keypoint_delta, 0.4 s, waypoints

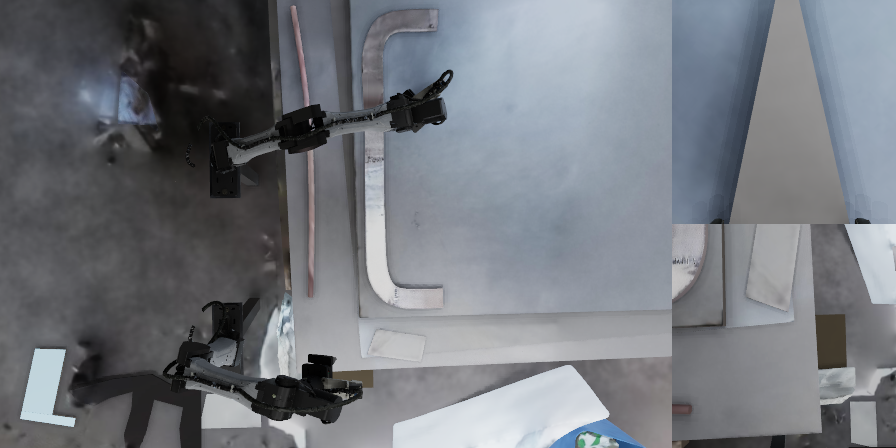R 46 1690 -366, 48 88 1, 0 1 -100, 93. L 284 1952 324, 28 91 32, 68 5 -73, 53. Camera 2000, 3 100 0, 100 -3 0

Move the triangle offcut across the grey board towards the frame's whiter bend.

L506472502494485538549492479
